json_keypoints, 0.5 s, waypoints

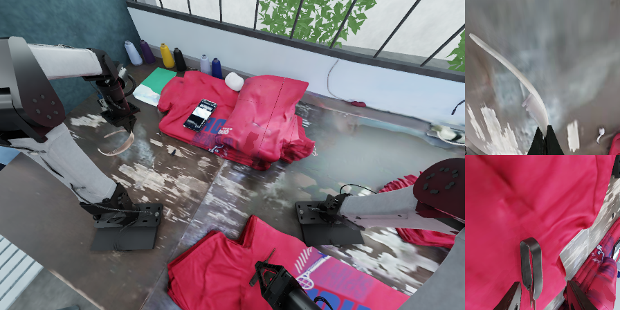R -146 -82 88, 49 46 -74, 52 53 67, 43. L 304 384 68, -16 15 -98, 81 -54 -22, 4. Camera -85 0 563, 49 -2 -87, -2 -100 1
{"right": {"points": [-204.7, -137.0, 177.5, -162.3, -98.7, 67.3, -129.6, -65.2, 109.6]}, "left": {"points": [323.2, 365.9, 185.4, 314.1, 377.7, 65.7, 294.3, 390.9, 71.1]}}

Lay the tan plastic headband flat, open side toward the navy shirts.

{"right": {"points": [-184.6, -128.3, 182.6, -142.8, -90.0, 72.1, -110.1, -55.7, 114.8]}, "left": {"points": [322.5, 365.2, 186.0, 301.9, 374.0, 67.7, 305.8, 393.5, 70.2]}}
